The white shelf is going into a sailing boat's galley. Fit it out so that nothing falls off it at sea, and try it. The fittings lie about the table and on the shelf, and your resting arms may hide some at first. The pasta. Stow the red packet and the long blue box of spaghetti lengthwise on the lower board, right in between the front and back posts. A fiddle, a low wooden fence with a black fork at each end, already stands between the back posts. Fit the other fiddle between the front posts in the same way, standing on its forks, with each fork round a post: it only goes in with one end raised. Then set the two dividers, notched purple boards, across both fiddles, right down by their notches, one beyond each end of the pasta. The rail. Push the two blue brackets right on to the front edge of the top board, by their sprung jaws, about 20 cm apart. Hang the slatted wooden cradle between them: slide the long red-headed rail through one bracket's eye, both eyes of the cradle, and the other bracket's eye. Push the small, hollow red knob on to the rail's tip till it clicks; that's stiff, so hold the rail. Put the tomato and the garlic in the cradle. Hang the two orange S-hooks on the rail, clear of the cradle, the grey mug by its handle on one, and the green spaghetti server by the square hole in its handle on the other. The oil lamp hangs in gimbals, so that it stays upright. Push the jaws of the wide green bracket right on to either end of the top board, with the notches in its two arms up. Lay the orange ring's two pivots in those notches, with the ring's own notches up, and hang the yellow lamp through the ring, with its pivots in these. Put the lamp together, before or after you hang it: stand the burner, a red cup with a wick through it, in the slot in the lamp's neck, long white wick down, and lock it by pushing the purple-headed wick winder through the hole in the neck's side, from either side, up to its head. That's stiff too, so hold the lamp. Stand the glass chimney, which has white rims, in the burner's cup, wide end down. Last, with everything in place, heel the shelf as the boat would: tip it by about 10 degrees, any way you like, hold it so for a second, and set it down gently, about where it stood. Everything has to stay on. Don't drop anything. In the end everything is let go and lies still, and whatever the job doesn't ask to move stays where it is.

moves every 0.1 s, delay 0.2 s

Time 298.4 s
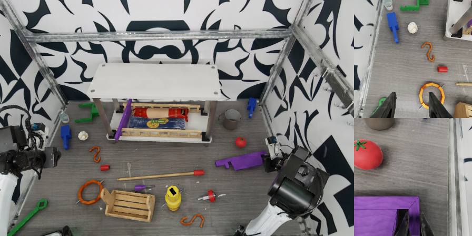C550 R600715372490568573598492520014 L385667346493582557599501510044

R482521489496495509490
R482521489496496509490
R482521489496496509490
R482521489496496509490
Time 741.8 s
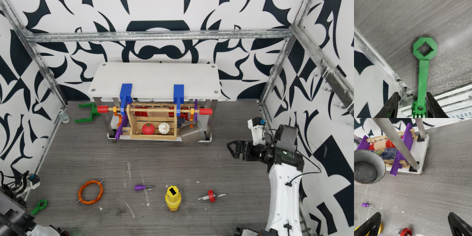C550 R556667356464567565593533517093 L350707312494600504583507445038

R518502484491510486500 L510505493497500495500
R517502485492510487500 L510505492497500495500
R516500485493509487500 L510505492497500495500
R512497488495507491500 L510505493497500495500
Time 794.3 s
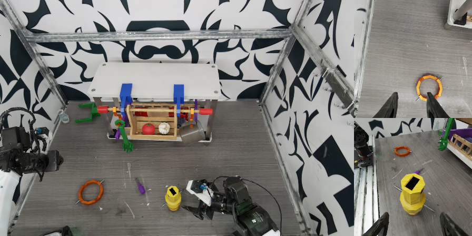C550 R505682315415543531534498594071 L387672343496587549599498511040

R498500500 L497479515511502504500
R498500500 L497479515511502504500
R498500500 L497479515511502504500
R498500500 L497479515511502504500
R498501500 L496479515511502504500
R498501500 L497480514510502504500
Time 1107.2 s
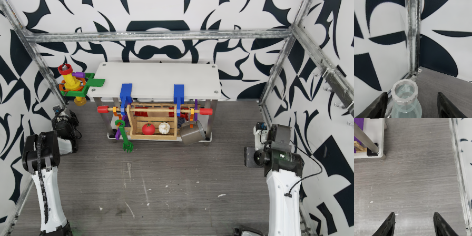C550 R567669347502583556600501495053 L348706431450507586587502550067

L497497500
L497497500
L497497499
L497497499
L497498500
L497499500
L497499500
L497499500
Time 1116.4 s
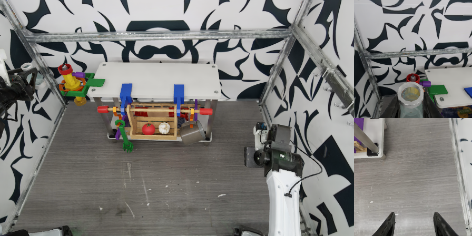C550 R567669347502583556600501495053 L391595377512505599599501487030

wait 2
L502499510
L503498520
L504496529
L500493534
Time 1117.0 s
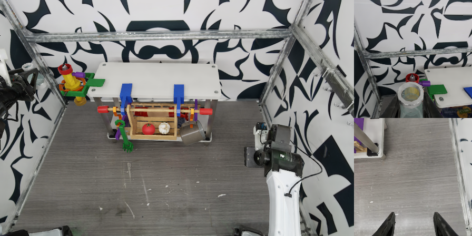C550 R567669347502583556600501495053 L393595379515505599599501485030

L499490533501497501500
L499488531502497502500
L500488530502497502500
L499490530502497502500
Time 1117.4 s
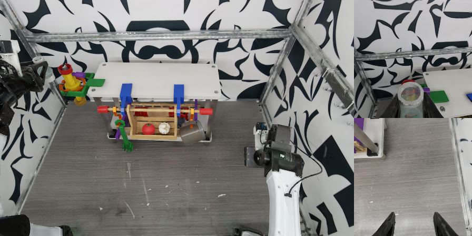C550 R567669347502583556600501495053 L395595390516507598599501484030

L499492531501497501500
L499494532501497501500
L500494532500497501500
L500495530500497501500
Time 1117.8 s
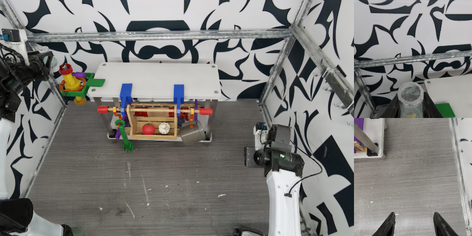C550 R567669347502583556600501495053 L396593399516506599599503484030

L498496522500497501500
L497500518500497501500
L497502516500497500500
L498501515
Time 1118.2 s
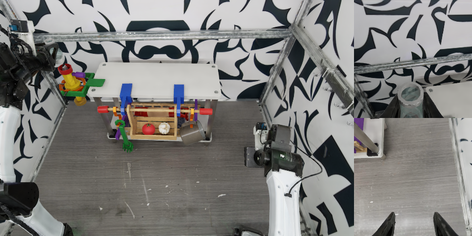C550 R567669347502583556600501495053 L397592407516506599599503484030

L497504512
L496505508
L496504506
L496507505
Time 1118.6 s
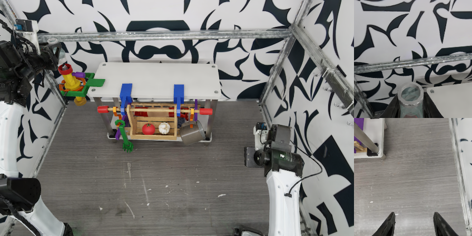C550 R567669347502583556600501495053 L398594409515507599599503484030

L496503503503498501500
L497498500504498501500
L497489496505498501500
L497483494506498501500
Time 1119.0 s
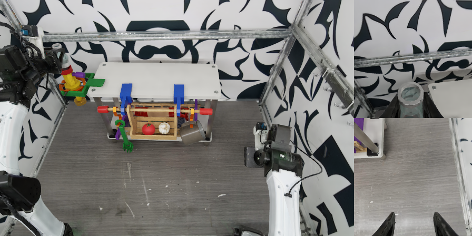C550 R567669347502583556600501495053 L397601412515511598599502484030

L498483494506498501500
L498484494505498501500
L497484494505498501500
L497485494505498501500
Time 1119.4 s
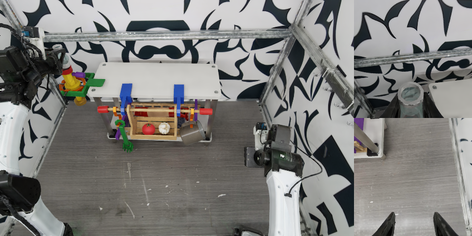C550 R567669347502583556600501495053 L397601412515510598599502485030

L498484494505498501500
L498485494505498501500
L498484494505498501500
L498484494505498500500
L498484495505498500500
L498484494505498500500
L498484494505498500500
L498485495505498500500
L498485495505498500500
L498485494505498500500
L498484494505498500500
L496485491506497500500
L495485489506497500500
L495485489506497499500
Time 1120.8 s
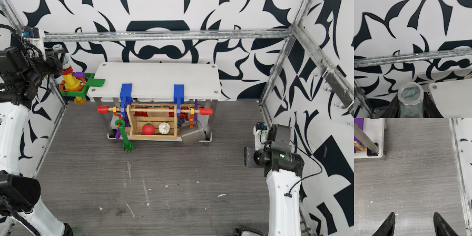C550 R567669347502583556600501495053 L397601412515510598599503485030

L496485492505497499500
L495485495505497499500
L495489498504498499500
L496492499503498499500
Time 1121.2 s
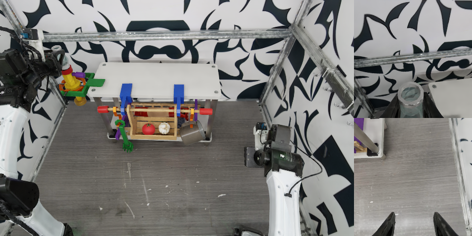C550 R567669347502583556600501495053 L397601410514509599599503485030

L496495500502498499500
L497497501501499499500
L497497501
L497497501
L496497501
L496497501
L496497501
L496497501
L496497501
L497497501
L498497501
L499497501
L499497501
L499497500
L500497501
L500498500
hold
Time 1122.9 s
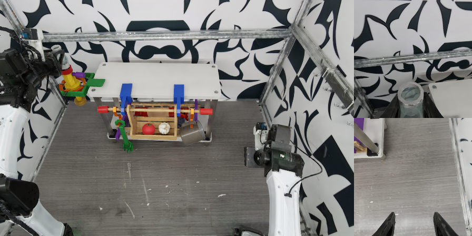C550 R567669347502583556600501495053 L397600410514508599599503485030

hold
L498499501500499499500
L496500501500499498500
L497500501
L497500501
L497501501
L497501501
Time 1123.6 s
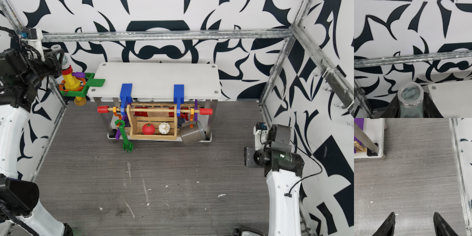C550 R567669347502583556600501495053 L397600410514508599599501485030

L497501501
L497501501
L497501501
L497501501
L497502501
L497502501
L497501501
L497502501
L497502501
L497502501
L497502501
L497501500
L497501500499500501500
L496501500
L495501500
L496501500
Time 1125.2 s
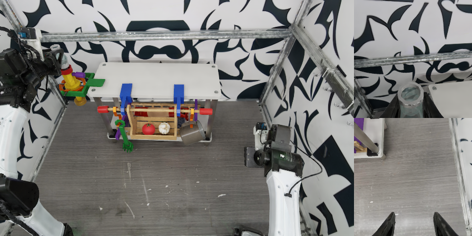C550 R567669347502583556600501495053 L396600410514507599599501486030

L498501500
L503501500
L506502500
L506502500
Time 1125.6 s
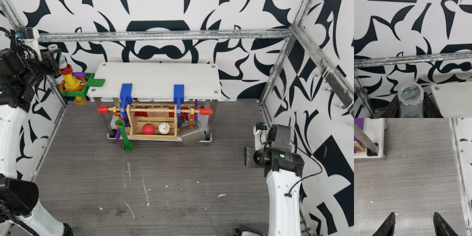C550 R567669347502583556600501495053 L394600410513507599599501487030

L504502500
L503502500
L503502500
L503502500
L503502500
L503502500
L503502500
L503501500
L502501500
L502501500
L502502501
L502503501
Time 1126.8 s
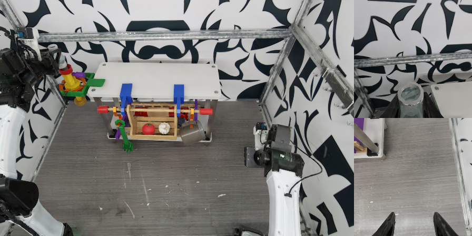C550 R567669347502583556600501495053 L395599410513507599599501487030

L502502501
L502502501
L505503501
L507504501500500502500
L507504501
L505504501
L501504500
L499504500
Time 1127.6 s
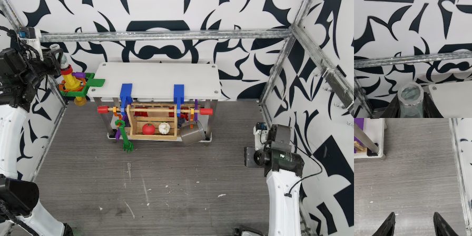C550 R567669347502583556600501495053 L397600410514508599599501486030

L499504500
L498504500
L498504500
L498504500
L498504500
L498504500
L499504500
L499504500
L499502500
hold
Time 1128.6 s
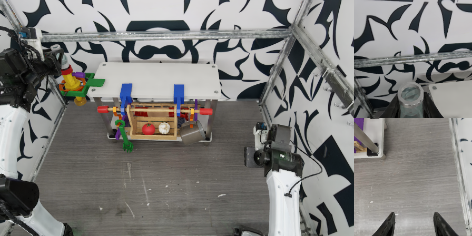C550 R567669347502583556600501495053 L397601410514508599599502486030

hold
L499503499
L499506499501500500500
L499505499
L500502496
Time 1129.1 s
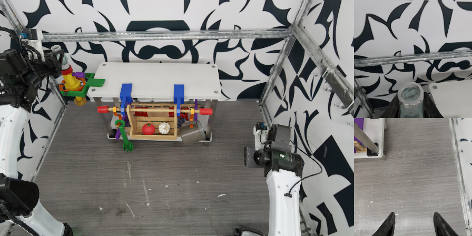C550 R567669347502583556600501495053 L396602411514509599599502486029

L501496494503500500500
L501497494
L501499494
L501503495
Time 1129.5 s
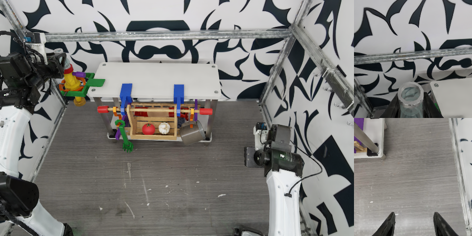C550 R567669347502583556600501495053 L396605412514509599599502486029

L500503495
L500503495
L500503496
L501503496
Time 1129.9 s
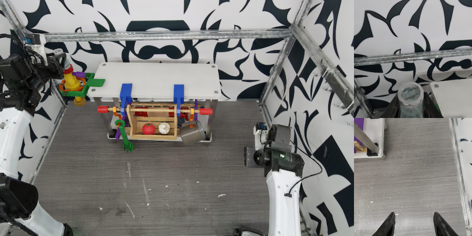C550 R567669347502583556600501495053 L396605411514506599599503486029

L501503496
L501504496
L500504496
L500503495
L500504495
L501504495
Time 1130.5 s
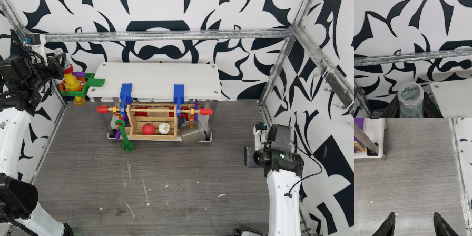C550 R567669347502583556600501495053 L396605412514506599599503486029

L501503495
L501503496
L500504496
L500504496
L501503496
L501504496
L500504496
L500504496
L500504496498500498535
L501504496498500498535
L501503496498500498521
L501502495
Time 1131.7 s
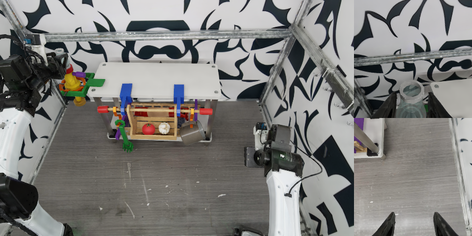C550 R567669347502583556600501495053 L396605412514506599599503486063

L500501495
L500501495
L501501495
L501501495
L501501495
L501501495
L500501495
L500501495
L500501496
L501501496
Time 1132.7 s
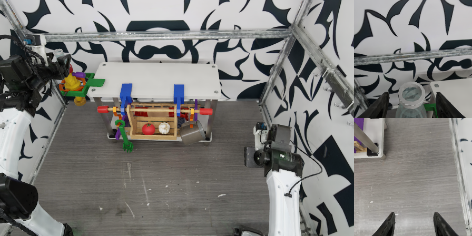C550 R567669347502583556600501495053 L396605411514507599599502486064

L501501497
L501501497
L500500497
L500500496
L500500496
L500500497
L500500497
L501500497
R490495511508498500500 L499498486500500500500
R480490522515496500500 L498496475
R482490520515497500500 L498495476501500501500
R482485526519498501500 L497489472503500502500
R481482531522498501500 L497491471503500502500
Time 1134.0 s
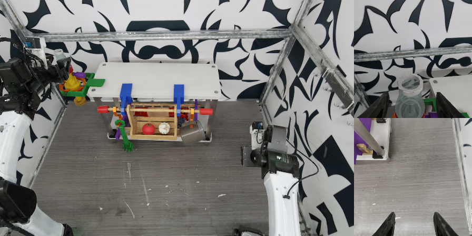C550 R561669350498579562600502501053 L396606407513508599599502487064

R485485527518499501500 L498497479
R482481530521498501500 L499500476502500503500
R481477534525499501500 L501505473502501504500
R485480527521499501500 L501508478501501504500
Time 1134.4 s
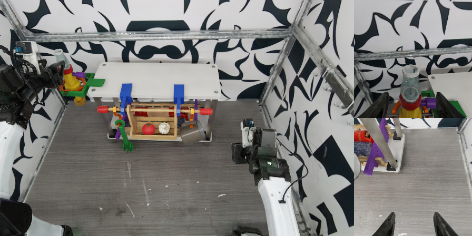C550 R555666357494569573600503505053 L395604399512505599599502488064

R486478526520499501500 L504513481501502504500
R488474527521500501500 L507521484501503504500
R485476528522499501500 L510535483499503504500
R489481522518500502500 L508523488500503504500
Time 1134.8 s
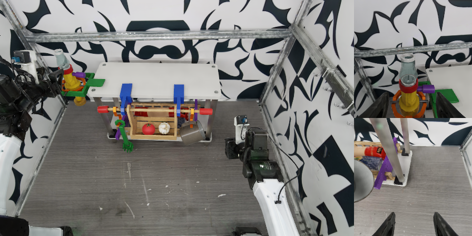C550 R549664364491556582599502510053 L396609391513507599599504487064

R490480523518500502500 L509519489501503504496
R488479524519500502500 L512519488503503503500
R482479527521498502500 L515531485501504503500
R488481521517499502500 L512521490501503503500
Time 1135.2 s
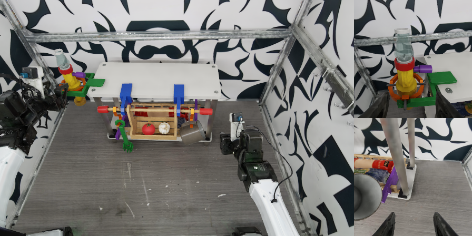C550 R544661369487544589599501514053 L398620386514511598599505486060

R489478521518500502500 L511519494502503502500
R487474522520500502500 L512522495503503502500
R482476525522498502500 L515534492501504501500
R488480519518500502500 L511523495501503501500
